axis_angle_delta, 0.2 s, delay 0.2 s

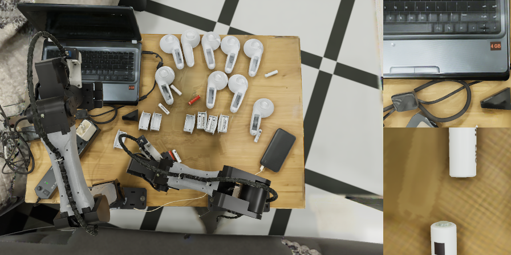R 114 69 17, 27 18 -95, 57 -82 0, 10. L 277 248 306, 48 2 -88, -1 -100 -2, 93. Camera -17 -50 1263, 20 1 -98, 2 -100 0

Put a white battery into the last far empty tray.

right position: -0.1 -0.9 4.4; rotation: -0.32 0.59 -0.74 3.7; gripper: 0.5
left position: 0.0 0.0 0.0
